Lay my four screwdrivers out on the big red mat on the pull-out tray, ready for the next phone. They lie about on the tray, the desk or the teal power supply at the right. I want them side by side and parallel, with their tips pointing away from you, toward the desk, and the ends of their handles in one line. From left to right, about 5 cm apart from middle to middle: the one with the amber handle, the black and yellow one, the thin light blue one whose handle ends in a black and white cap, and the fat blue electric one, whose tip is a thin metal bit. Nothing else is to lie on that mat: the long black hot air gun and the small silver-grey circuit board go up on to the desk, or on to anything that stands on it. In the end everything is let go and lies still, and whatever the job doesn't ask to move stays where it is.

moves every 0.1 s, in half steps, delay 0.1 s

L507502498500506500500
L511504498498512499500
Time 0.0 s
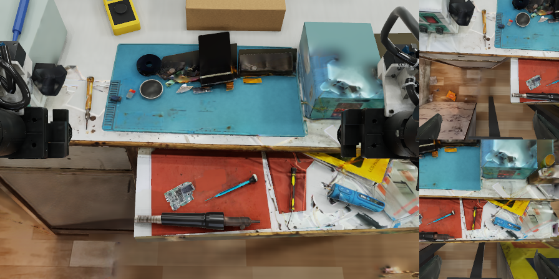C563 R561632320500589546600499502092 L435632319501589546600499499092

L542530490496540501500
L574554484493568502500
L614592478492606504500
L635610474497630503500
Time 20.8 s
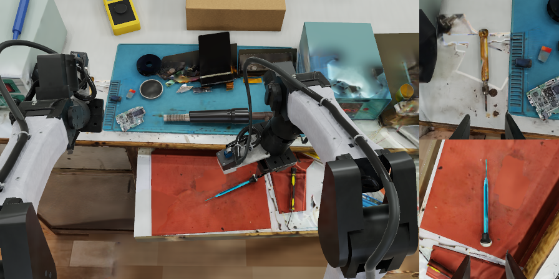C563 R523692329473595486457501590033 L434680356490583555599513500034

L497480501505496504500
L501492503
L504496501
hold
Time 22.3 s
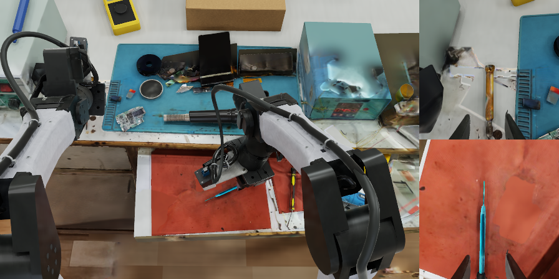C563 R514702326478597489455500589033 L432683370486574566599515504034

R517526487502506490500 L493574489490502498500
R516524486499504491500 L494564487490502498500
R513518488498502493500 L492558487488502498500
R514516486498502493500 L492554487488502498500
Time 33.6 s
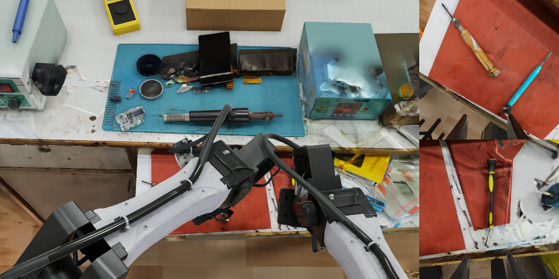C563 R544693309503595530600500491035 L497690310483597519583504556038

L489486517513482505500
L489488517512488507500
L489488517512492507500
L491490514511496506500
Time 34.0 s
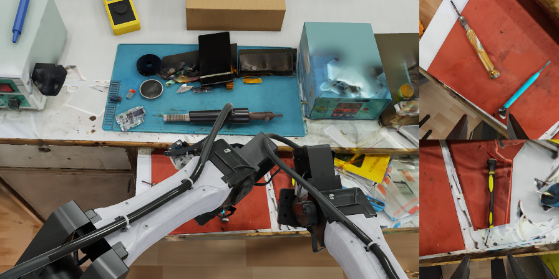C563 R544693309503595530600500491035 L497689311481596521577501564038

L492494510507498505500
L496496505
L497496503
hold
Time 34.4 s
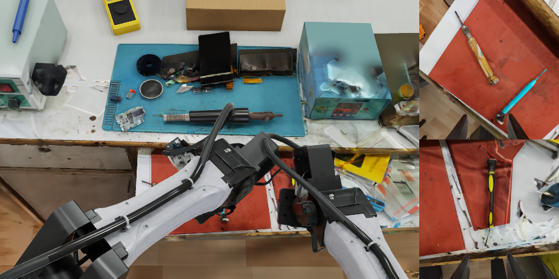C563 R544693309503595530600500491035 L496688313479595523576501565038

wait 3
R502502507498500499500 L495504502499496497500
R503504516 L491508507497490497500
R507518545491498501500 L469532521494464494500
R509530576487496502500 L447554536489440490500
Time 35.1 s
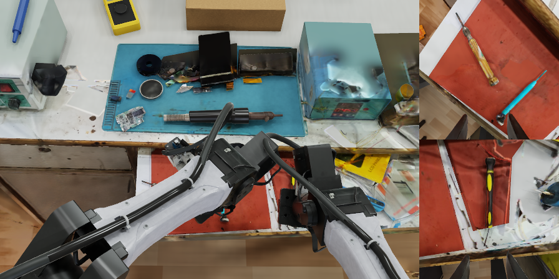C563 R545695309504596527599499489035 L494689314478595522573501568038

R509538593489494502500 L436580541488426485500
R505540591490492503500 L440592536489424483500
R501536562495492502500 L457582512488444487500
R498528542499492502500 L473572492486464491500
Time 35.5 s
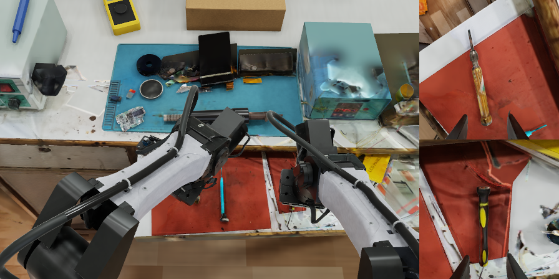C563 R547703320503598518599499490035 L484699323478597513544498590038

R497518526504494501500 L489554483489482494500
R496518522 L494544481491490495500
R497516514 L492536482491492497500
R498516506 L492530482492494499500
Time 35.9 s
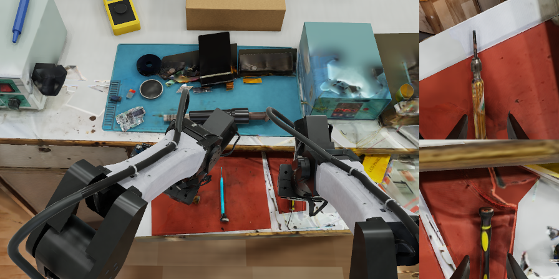C563 R547705323503598521600499491035 L484704323479597511539498592038

R497514503 L491526484492494499500
R497512501 L489524483492494499500
R497512501 L491522484492496499500
R497512501 L489522483492496499500
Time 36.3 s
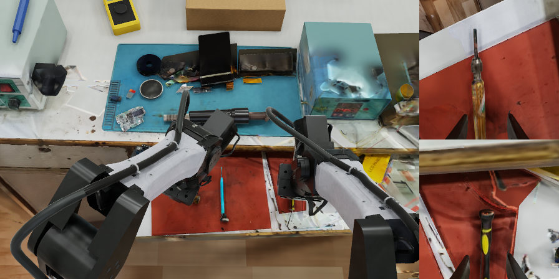C563 R547706324503598521600499491035 L484705323479597510538498593038

R497510501 L491522484492496499500
R499504502 L492518487494496498500
L496510492
L498504495
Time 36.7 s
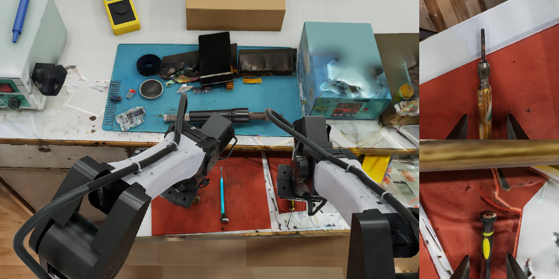C563 R547707324502598520600499492035 L483707322479598508537501593038

L498504495
R501502503 L498504495
R501504503 L498504495
R499504502500500500465 L498504495498498499462
R501504498498500499465 L498504495498500499462
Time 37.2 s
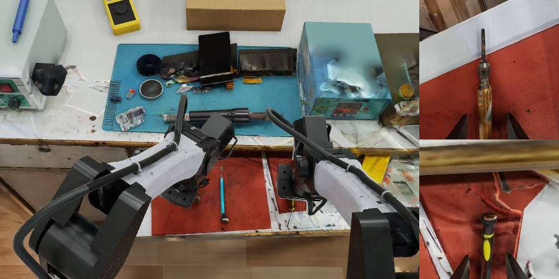C563 R546707324501598520600500493023 L483707322480598508536500593026

R501504496498500499489 L497504490496500501486
R503504497499500497492 L497504490496500501487
R504504495497500497492 L497504490496500501487
R503504497499500497492 L497502490
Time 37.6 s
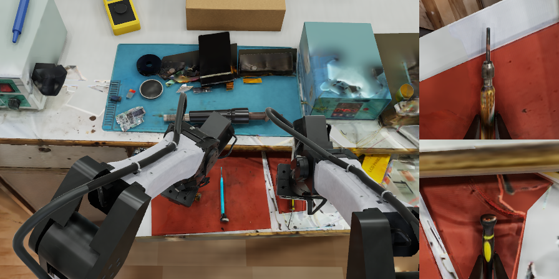C563 R546707324500598521600501493009 L484707323480598509536499593015

R503496497 L496494492
R503486497 L496484492
R503470497 L496468492
R502452501 L504452508
R503446510 L511444523510502495490
R503442522511502500492 L519438537518502492490
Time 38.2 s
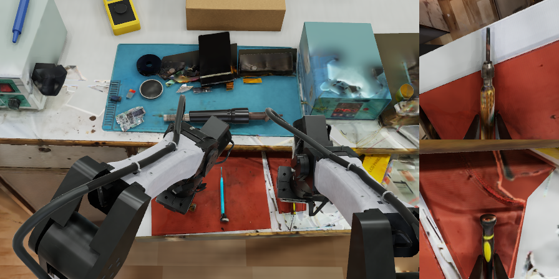C563 R546705322501599515600500493009 L480706316476597498535511593015

R501450520511502500492 L522442544520502490490
R502458524513502498492 L523450542520502490490
R501462526515500499492 L520458539520502492490
R502462524515502499492 L520460539518502492490
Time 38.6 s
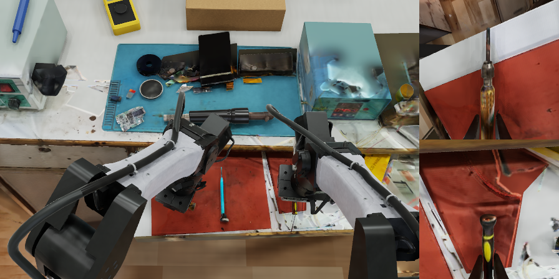C563 R546704321501599513600500493009 L481704317476597499535510593015

R502462524513502498492 L520460539518502492490
R502464524513502498492 L520460539518502492490
R501472522511500500492 L514466531517502493490
R500484511506500500492 L508478520511502498490
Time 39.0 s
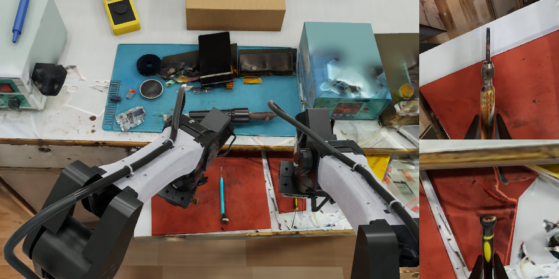C563 R546700323501598518600500493009 L482701319479598503536505593015

R501494504 L502490511
L499498508
L499500504
hold
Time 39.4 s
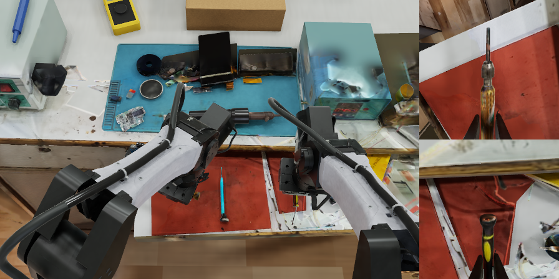C563 R546699324501598519600500493009 L483699321480598506536502593015

hold
hold
hold
hold
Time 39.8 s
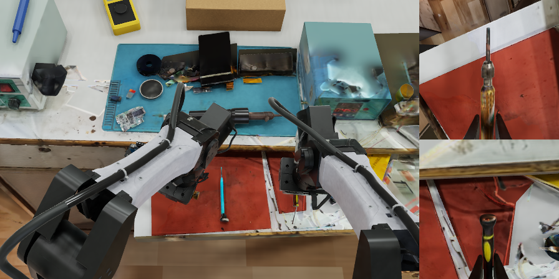C563 R546699324501598519600500493009 L483699321479598507536501593015

L503502499498506499490
L501502498498510499490
L500502494500540500490
L500502489499568502490
L494502476498606506490
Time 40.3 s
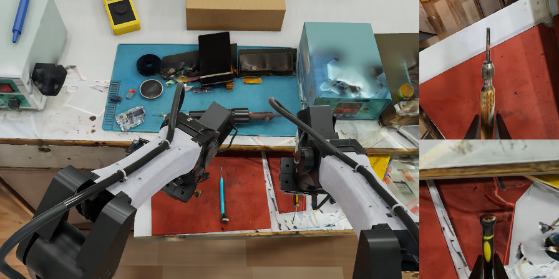C563 R546699324501598519600500493009 L484699323482598511545499589015

L494504468497632509490
L492512463496644511490
L494522464495646513490
L496538464491620512490
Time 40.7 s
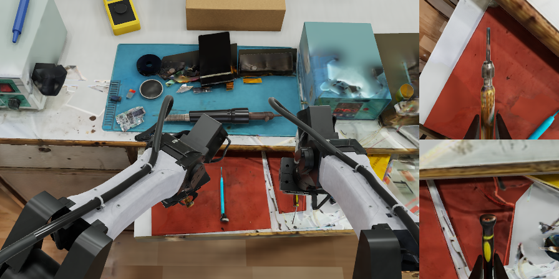C563 R547699324501598519600500493009 L483698322491597524588496548015

L497550467488596509490
L496548471489560507490
L492542474489534502490
L494532476489518500490
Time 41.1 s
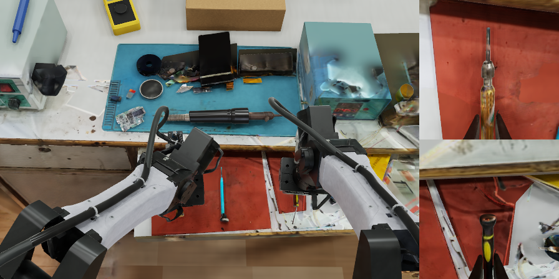C563 R547699324501598519600500493009 L484703320498596527600501505015

L493526478489508500490
L493524478489504500490
L492522480489502500490
L492522480490500498490
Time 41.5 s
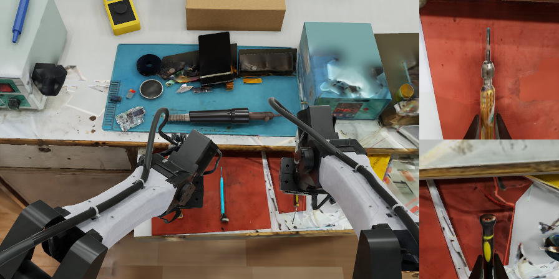C563 R547699324501598519600500493009 L484704320499596527600501499015

L492522480490500498490
R498500499500496500492 L495520483492500499490
R496500499500490500492 L498514489494500500490
R485500499498460499492 L498510493496500501516
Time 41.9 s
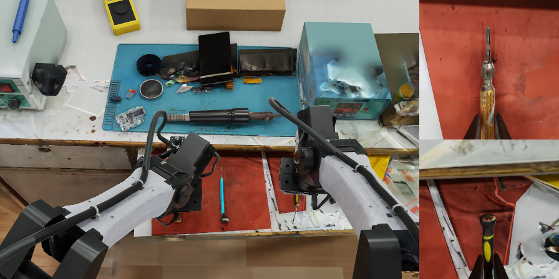C563 R547699324501598519600500494009 L483705318500597524600501499015

R474500497498432499492 L499506496497500501516
R458502498498394499492 L499488497500500500512
R446502495496366501492 L498470499
R438506495494348500492 L498454499
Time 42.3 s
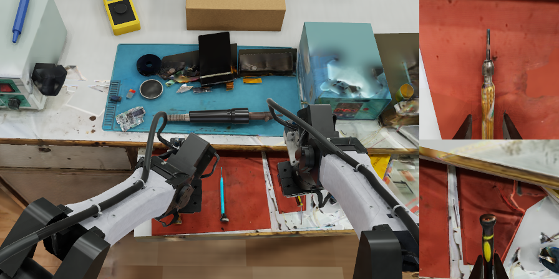C563 R545698324497598518596498526009 L483706316499598521600501499029

R430512494493336502492 L507436511
R425518490491330501492 L508428524511518493500
R428518489493330502492 L506432525513534492500
R429522489497330501492 L491432520513572492500
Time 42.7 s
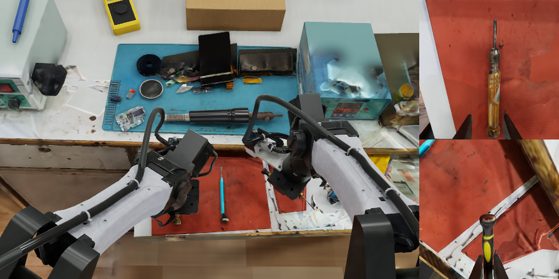C563 R536697324488599506542499591009 L481701315499598519600502494029

R432528488497332501492 L483430517515604493500
R441540487496354501492 L479440511515628493505
R450548486495374502492 L478458501513640492505
R465550485495412502492 L489476494511624493500
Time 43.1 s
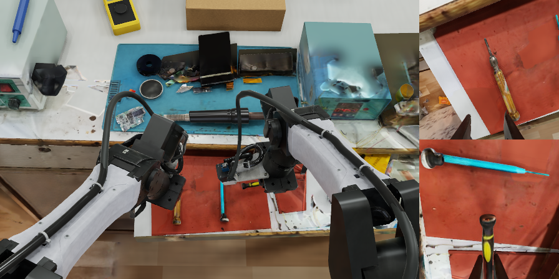C563 R528699324488599498476499597009 L476693318511597522589500454033

R475548487495442502492 L498482493509602493500
R483538488495468502492 L511482493509570493500
R487534483491482501492 L513482498508542495500
R489532479489488500492 L514482503506524494500
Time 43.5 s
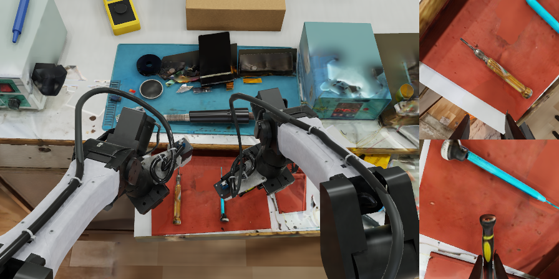C563 R526702324488599497449497586009 L473693317522596515558499418034

R489530479489492500492 L509484503506512496500
R488530481489494500492 L509484505504508495500
R488528481489494500492 L507484505503504497500
R488528481489496500516 L507484505
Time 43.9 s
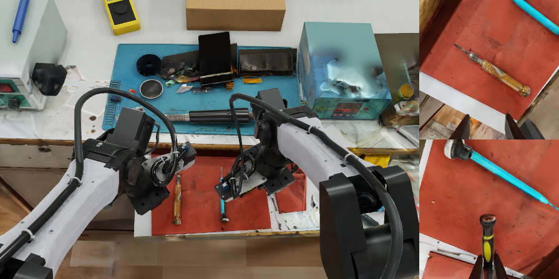C563 R526703324489599496447498585009 L474693317524596514554499416034

R492522482491496501516 L505484508
R494498487494498500512 L504486508
R496478488 L502490505
R497462490 L501492503
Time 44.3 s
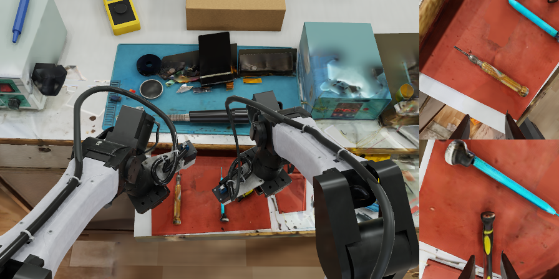C563 R525704322490599491446502584024 L475691318525596515553499415034

R498448506 L502496501
R516448514507510505500
R535452515510518508500
R582452508507538509500 L508500501
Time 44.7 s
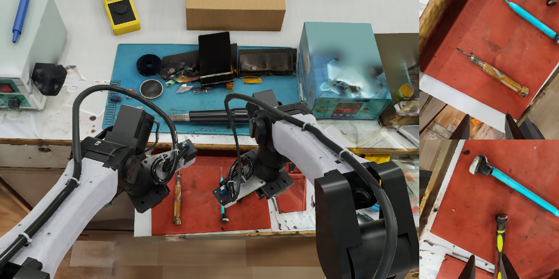C563 R526701320489599488447505585024 L475691318525596515553499415034

R623452502505554510500 L515500501
R653454489502564513500 L549502501
R660456481501566515500 L583506500
R659458477503566516514 L623512502
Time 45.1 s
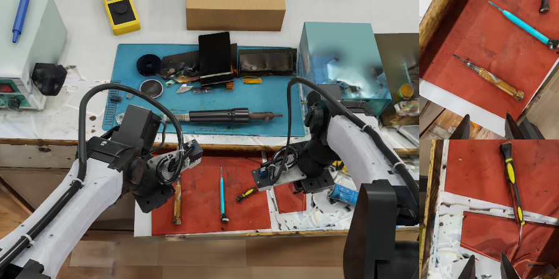C563 R547695321482598493475503597024 L480690318527595516551500414034

R657454483505566515514 L640522502497490503500
R651450495510562512517 L642528501496486505500
R643452505513558511511 L635528504495484507500
R604468501507544509507 L597526508497482508500
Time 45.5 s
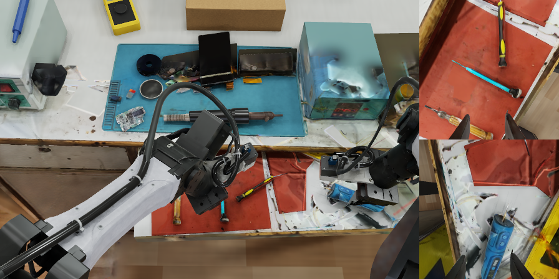C563 R574689317474597501513502599045 L505690317529594515547499412034

R570480500505530508500 L567524509497484508500
R535486502504516506500 L529522508499486508500
R519488505505510504500 L510522508500488506500
R511490504503506503500 L497524503499492508500
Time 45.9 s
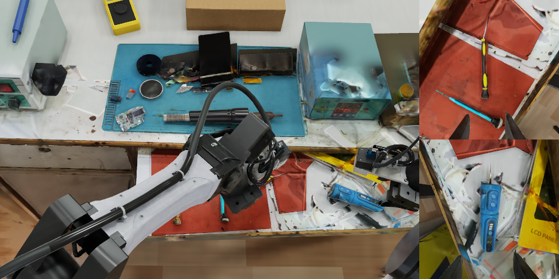C563 R585687316472596507528501596049 L517690317529595515551498414034

R509490503501506503500 L494524504499494508500
R510490502501506503500 L495524502499496508500
R510492502502506501500 L495524502499496508500
R510494502 L497520503500498506500
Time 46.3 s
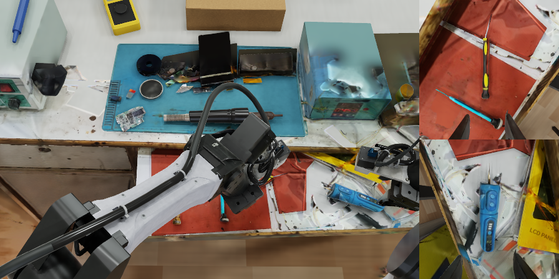C563 R586687317471595508529501596049 L517691318527595515553498415034

R506496502 L499512502
R504496501 L499504502
hold
hold
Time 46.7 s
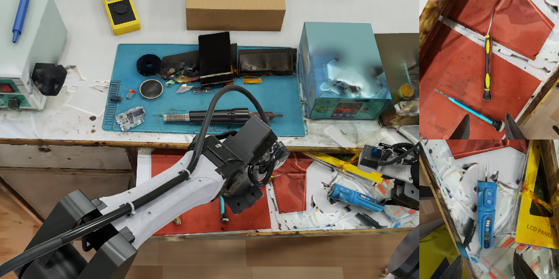C563 R587686317471595509530500595049 L517693318525596516553500415034

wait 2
R494502500 L505506504499500502500
R489506502499502497500 L510510508497500503500
R468536506495502490500 L532526522495498509500
R451566506493504483500 L547538534491498512500
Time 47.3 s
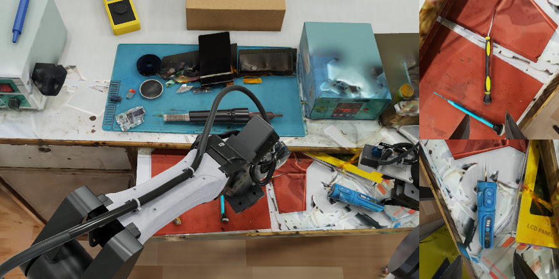C563 R587688319473596511532498595049 L519695320523596514553500415034

R443586494488502485505 L545550533491498512500
R457582484488504487505 L535552527493498512500
R479558482491504488500 L518538515497498508500
R486542480492502493500 L508526507
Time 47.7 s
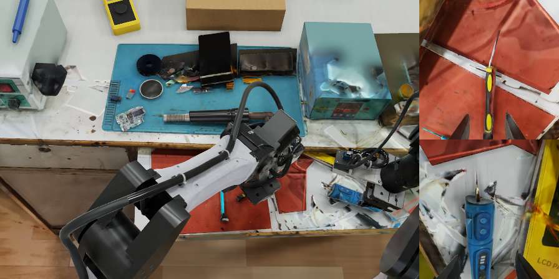C563 R580700320477597509532498595053 L525703324517598510554499416034

R490530481491500495500 L501516503
R489524483492498497500 L499516502
R489522483492498497500 L495518496
R487520483492496497500 L492516493
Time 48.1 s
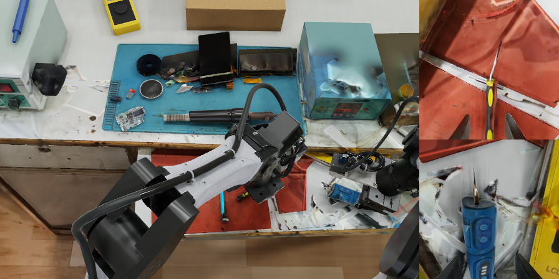C563 R580702320479597510534498594053 L527705326518598512554500416034

R487518483492496497500 L492512493
R489518483492496497500 L492512493
R489518483492496497500 L492512493
R491514488494496498500 L492512493
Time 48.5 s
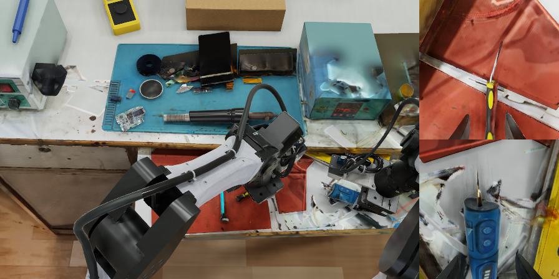C563 R580703319479597508534499594053 L527706326518598512554500416034

R494508494 L492512493
R497504497 L492510493
L495506496
L497502497
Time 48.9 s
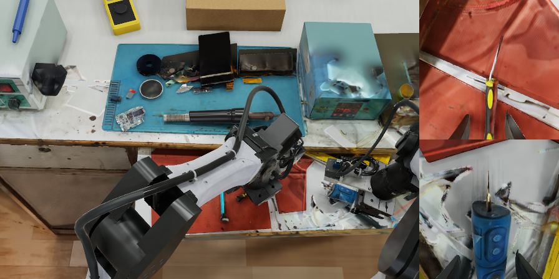C563 R579705318480598506532501595053 L526707325517598511554500416034

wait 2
L498504499
L498506499
R500500500500500500460 L498506499497500501467
R500500500500500500460 L498506499497500501467
R500500500500500500468 L502506494496500499490
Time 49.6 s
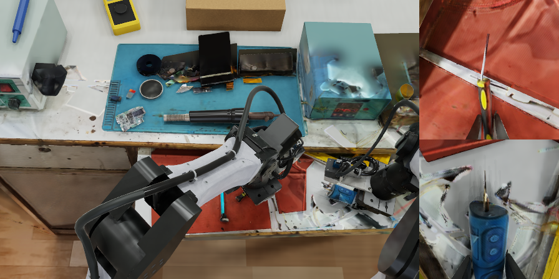C563 R579705318480598506532501595030 L526707326516598512554502416009

R500500500500500500471 L502506494496500499492
R500500500500500500471 L502506494496500499492
R500500500500500500471 L500506494496500499492
R500490500 L500498494
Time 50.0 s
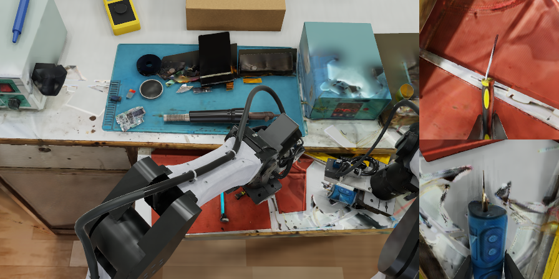C563 R579705318480598506532501595030 L526707326516598513554502416009

R500482500 L498488493
R501464503 L500472494
R504448506 L502454494
R510442519508500496490 L503448497
R517438530513500492490 L511442504502502494492
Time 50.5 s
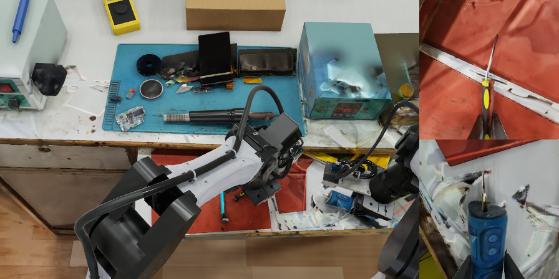C563 R577704314477597500532508594030 L524706324513599510555501416009

R516446531516500491490 L516446510505502491492
R514454526515500493490 L521448514506502489492
R514460526513502492490 L522450516509502488492
R514460526513502492490 L522450516509502488492
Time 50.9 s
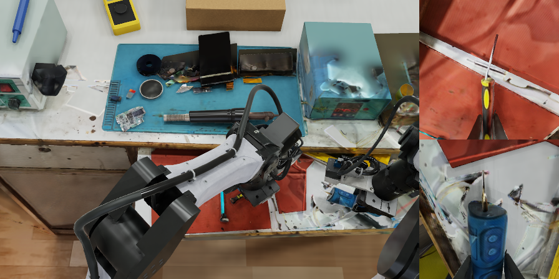C563 R577701315477597500532507594030 L523706323511599507555500416009

R514460526513502492490 L521452514509502488492
R514462526515500493490 L521452514509502488492
R511468521513500494490 L519456513506502489492
R507482511507500498490 L514464509505502491492
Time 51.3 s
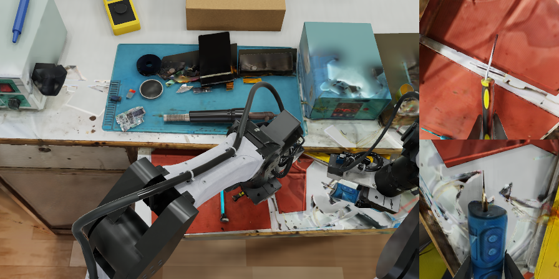C563 R578698317480598504533503594030 L524703324513599509555501416009

R502494505 L508480503502502494492
L501496498
L498502499
L498504499
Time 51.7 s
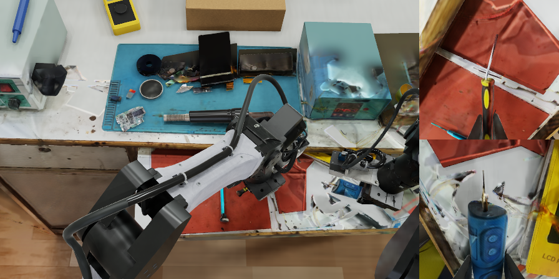C563 R579696318481598506533501595030 L526699325516598511554500416009

L498504499
L497504501
L497504501
hold
hold
